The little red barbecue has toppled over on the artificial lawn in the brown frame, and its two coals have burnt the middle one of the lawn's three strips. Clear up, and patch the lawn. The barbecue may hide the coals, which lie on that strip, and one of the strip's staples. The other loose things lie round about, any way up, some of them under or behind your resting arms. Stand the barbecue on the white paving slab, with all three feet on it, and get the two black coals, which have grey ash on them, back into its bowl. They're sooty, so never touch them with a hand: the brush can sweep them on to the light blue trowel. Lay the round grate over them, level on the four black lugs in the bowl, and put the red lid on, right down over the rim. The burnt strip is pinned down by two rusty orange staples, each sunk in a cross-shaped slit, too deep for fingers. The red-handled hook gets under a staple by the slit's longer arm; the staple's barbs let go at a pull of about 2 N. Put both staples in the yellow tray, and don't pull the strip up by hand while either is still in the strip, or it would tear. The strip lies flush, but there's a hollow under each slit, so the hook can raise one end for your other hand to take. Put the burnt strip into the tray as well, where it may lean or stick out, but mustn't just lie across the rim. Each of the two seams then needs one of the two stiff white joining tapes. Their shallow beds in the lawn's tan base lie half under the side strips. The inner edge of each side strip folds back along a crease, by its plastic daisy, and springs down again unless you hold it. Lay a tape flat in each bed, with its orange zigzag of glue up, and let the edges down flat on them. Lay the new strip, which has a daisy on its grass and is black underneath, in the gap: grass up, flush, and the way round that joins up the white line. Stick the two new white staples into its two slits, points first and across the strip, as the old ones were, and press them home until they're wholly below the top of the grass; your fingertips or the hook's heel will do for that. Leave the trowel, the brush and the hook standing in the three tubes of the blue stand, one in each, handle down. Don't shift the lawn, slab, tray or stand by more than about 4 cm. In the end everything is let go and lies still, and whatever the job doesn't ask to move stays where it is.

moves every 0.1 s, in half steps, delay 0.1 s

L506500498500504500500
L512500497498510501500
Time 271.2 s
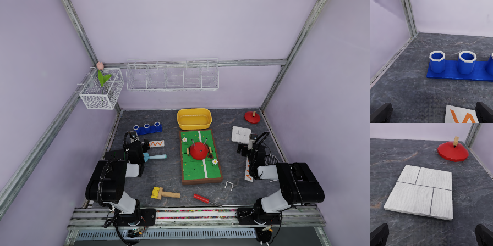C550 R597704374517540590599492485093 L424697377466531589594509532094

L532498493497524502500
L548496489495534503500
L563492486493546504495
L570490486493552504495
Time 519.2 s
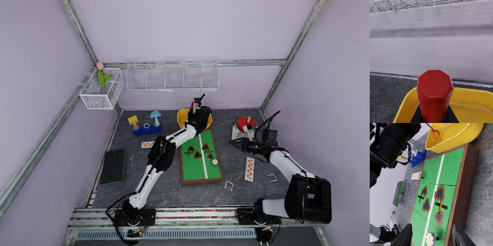C550 R562681360420538546553581525042 L511678425475523594597513523020

L502518503
L502518503499502498490
L502518503499502498490
L502518503499500498490
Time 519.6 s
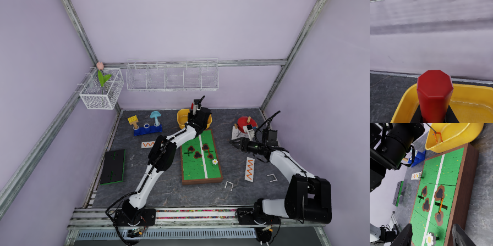C550 R562681360420538546553581525042 L510680425475524594596514523020

L502518503
L502516503
L502510503
L502506503
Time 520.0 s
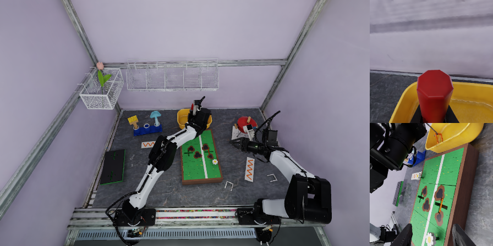C550 R562681360420538546553581525042 L511682425474525593596515522020

L502504503
hold
hold
hold
hold
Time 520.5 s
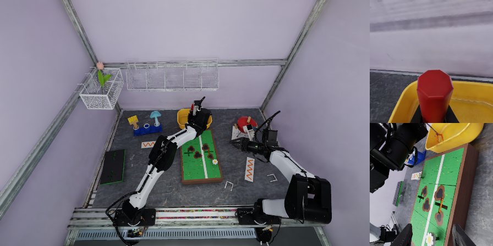C550 R562681360420538546553581525042 L511683425474525593596515522020

L501496502
L501492502
L501492502
L501492502
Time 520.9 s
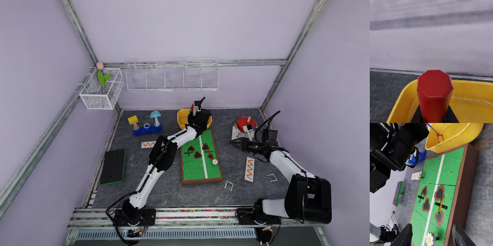C550 R562681360420538546553581525042 L511684425474525593596515523020

L501496502504502495490
L499500503507502488490
L499506503509502484490
L497512502509502482490
L492510503509502482490
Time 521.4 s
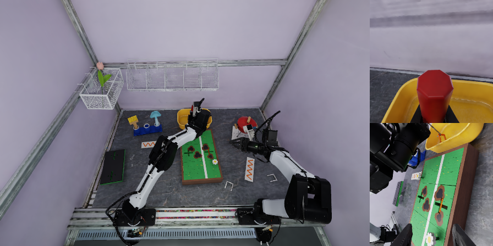C550 R562681360420538546553581525042 L511685425476524594597510522020

L488508503509502484490
L483504500507502486490
L479498497507502486490
L475494495507502488490
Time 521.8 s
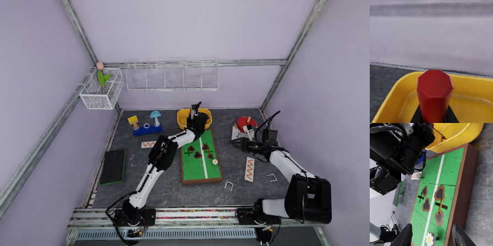C550 R562681360420538546553581525042 L509692425477525594597505522020

L474484494505500489490
L477470494506500491490
L478466493503500493490
L481466493
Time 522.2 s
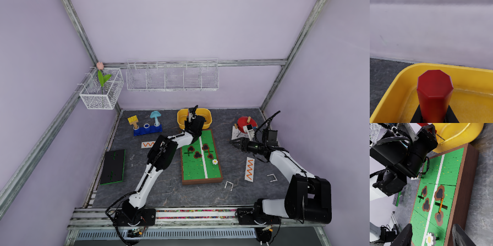C550 R562681360420538546553581525042 L506697425478525594597502522020

L485466496
L489466495
L491466497
L491472494498500501490
L490478492497500502490
L486470490493500504490
L487462487490500507490
L485438488490500507490
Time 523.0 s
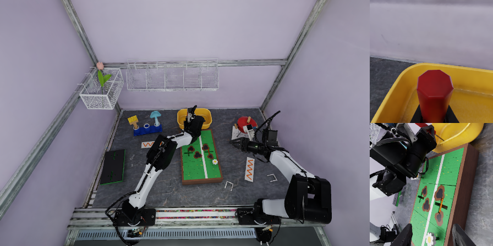C550 R562681360420538546553581525042 L505697424478526594597501523020

L486414490493500504490
L488382493503498498490
L489352498513496491490
L504346473517496486490
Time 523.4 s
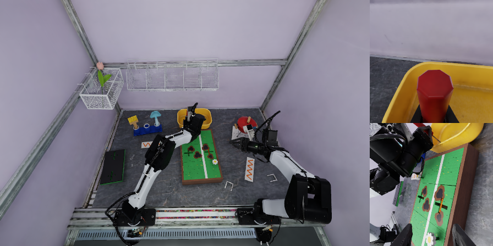C550 R562681360420538546553581525042 L504693423477530592597506522020

L517352447517496486490
L528378423512498489490
L539406408507500493490
L543434403505502497490
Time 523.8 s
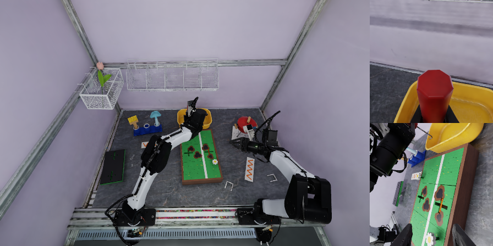C550 R562681360420538546553581525042 L506677418478525594597498523020

L538450407503502498490
L529454408503500498490
L526446410504500495490
L528442409507500493490
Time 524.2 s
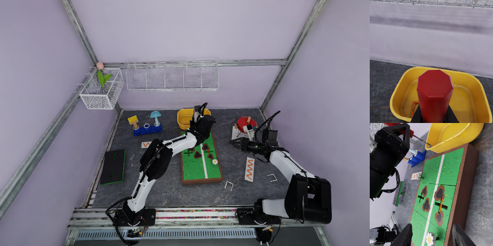C550 R562681360420538546553581525042 L516674405482525595598497520020

L528444409507500493490
L526450407507500493490
L528460409505502494490
L528466409504502495490
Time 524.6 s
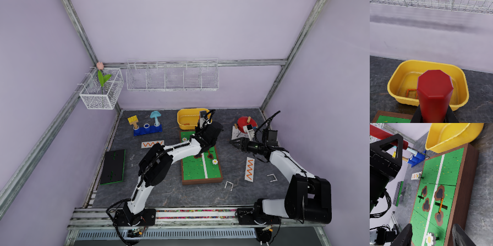C550 R562681360420538546553581525042 L524672392486524596599494516020

L527468412505502497490
L527472412505502497490
L527476412505504497490
L517476426
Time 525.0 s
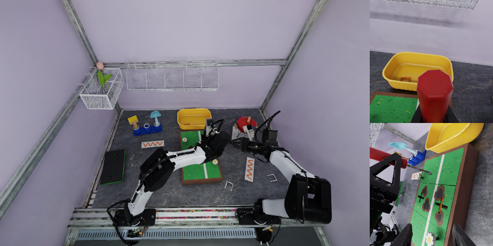C550 R562681360420538546553581525042 L532673380491523597599492511020

L516478431503502498490
L512478439503500498490
L506480448503500498490
L503488454501502502490
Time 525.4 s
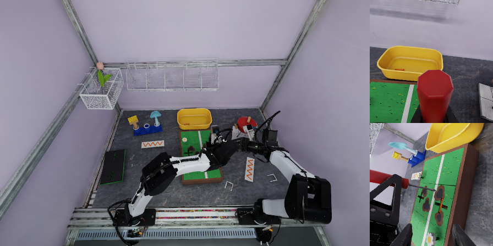C550 R562681360420538546553581525042 L538674370495523597599490507020

L499494462
L498496468502500506490
L495492475502500506490
L494498480501498509490
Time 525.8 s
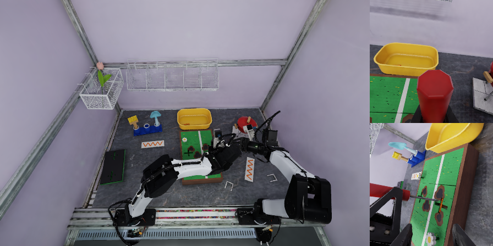C550 R562681360420538546553581525042 L541675366497523597599490505020

L491502487500498507490
L492506488500498510490
L492512488500498510490
L494514487500498510490
L494518487498498511490
L495522489499498513490
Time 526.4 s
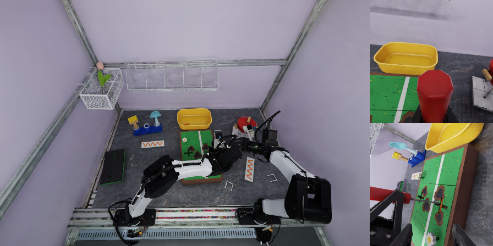C550 R562681360420538546553581525042 L541676365498523597599490505020

L493518490499498513490
L492512488498498511490
L490506490500498510490
L490504490500498510490
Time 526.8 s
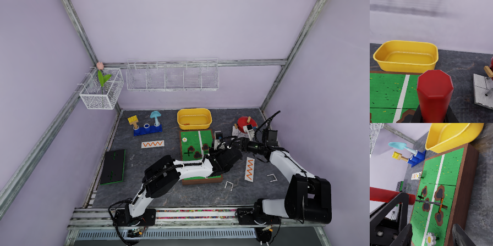C550 R562681360420538546553581525042 L541678365497524597600492505020

L492504488501498509490
L492504488501498509490
L492504488501498509490
L490504490501498509490
L492504491500498507490
L493502493500498507490
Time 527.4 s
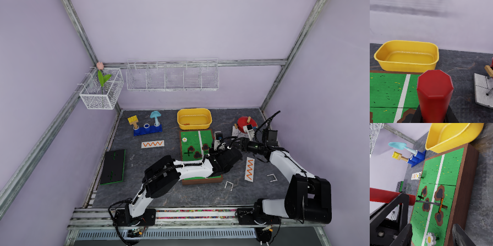C550 R562681360420538546553581525042 L541678364497524597600493505020

L494500495500498507490
L494500495500498507490
L494500495500500507490
L494500495500500507490
L496500493500500507490
L496500493499500506490
L496500493
L496500493
L494500495499500506490
L496500493499500506490
L494504492499500506490
L492508491
L492514491
L492518491
